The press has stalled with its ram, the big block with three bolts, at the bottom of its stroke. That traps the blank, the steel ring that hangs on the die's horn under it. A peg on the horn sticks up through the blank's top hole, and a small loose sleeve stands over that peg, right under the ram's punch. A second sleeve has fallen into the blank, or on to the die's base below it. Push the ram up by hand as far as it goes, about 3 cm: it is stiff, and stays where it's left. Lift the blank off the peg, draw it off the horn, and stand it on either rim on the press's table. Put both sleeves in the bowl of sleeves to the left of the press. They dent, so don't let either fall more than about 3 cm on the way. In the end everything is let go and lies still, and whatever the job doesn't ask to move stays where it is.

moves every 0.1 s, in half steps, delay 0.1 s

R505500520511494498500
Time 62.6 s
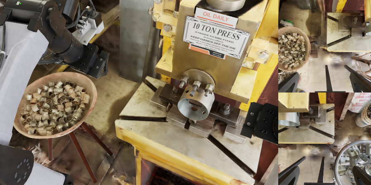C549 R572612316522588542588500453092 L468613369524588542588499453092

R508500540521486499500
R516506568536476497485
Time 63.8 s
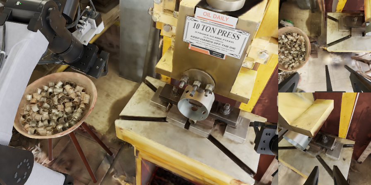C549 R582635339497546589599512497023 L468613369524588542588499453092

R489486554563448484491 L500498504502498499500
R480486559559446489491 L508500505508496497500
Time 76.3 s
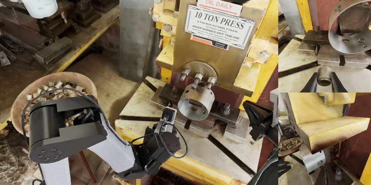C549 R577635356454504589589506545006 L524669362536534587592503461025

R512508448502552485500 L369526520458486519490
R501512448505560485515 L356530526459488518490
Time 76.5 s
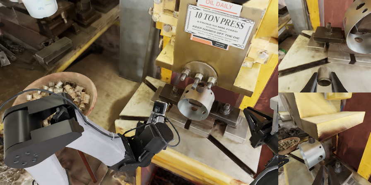C549 R577638351462507592593507537010 L515668365531542585594502465025

R494508452508566483511 L354532527461490517490
R492506456510570482517 L363538526465494515490
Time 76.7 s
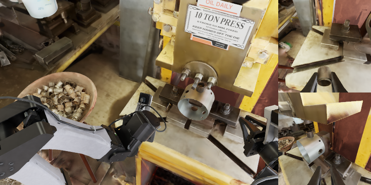C549 R575642347475510596597508525020 L503668369525550583596501471025

R491502459513574483512 L377538522470498512490
R490496469513570483514 L391538518473500510490
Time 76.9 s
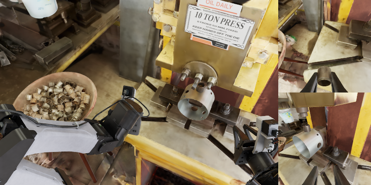C549 R572647343489512599599507510031 L491669373519557580597500477025

R495490473516568483508 L400536517476502508490
R500478481518564484509 L408526526482504504490
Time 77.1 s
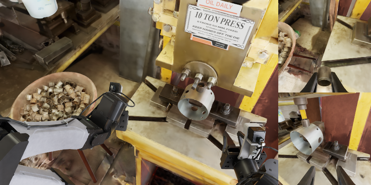C549 R567651341502514599600506497040 L480671376514563576598500482025

R502472485519562486505 L414516537483504503490
R502472492520560487506 L412514540485502502490
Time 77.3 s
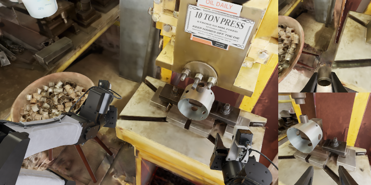C549 R564654341512516598599504487045 L470673379510568573599500486025

R503474493519558488500 L412510545484504501490
R506472494523556491505 L402508551484502501490
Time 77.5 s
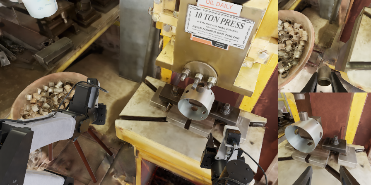C549 R560655342521516596598502478049 L461676381507572569600500490025

R507474493522556494500 L394508556485500502490
R502462503526554493500 L382514561485498502490
